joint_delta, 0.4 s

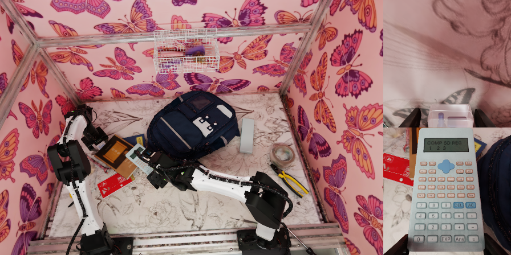R joints 60 101 74 -22 9 10, 257 95 140, 45 49 -75, 74 -68 0, 78. L joints 13 140 119 -69 0 -28, 459 406 13, -1 0 -100, 65 -76 -1, 58. Camera -96 -45 983, 54 -1 -84, -5 -100 -3

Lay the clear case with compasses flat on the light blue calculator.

R500500500500500500482 L499499501501500501490
